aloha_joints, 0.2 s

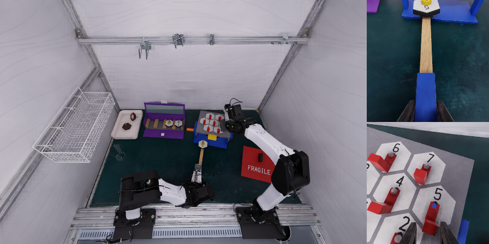R joints 17 95 81 -34 8 7, 442 -194 202, 66 5 -75, 8 -100 0, 27. L joints -80 102 42 7 -50 -51, 191 -23 54, 82 -24 -51, -23 -97 8, 20. Camera -133 64 887, 66 -1 -75, -2 -100 0
[-1.394, 1.786, 0.728, 0.125, -0.874, -0.896, 0.22, 0.305, 1.663, 1.409, -0.599, 0.143, 0.121, 0.30]

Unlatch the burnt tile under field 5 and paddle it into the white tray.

[-1.437, 1.917, 0.894, -0.024, -0.955, -0.921, 0.10, 0.305, 1.663, 1.409, -0.599, 0.143, 0.121, 0.29]
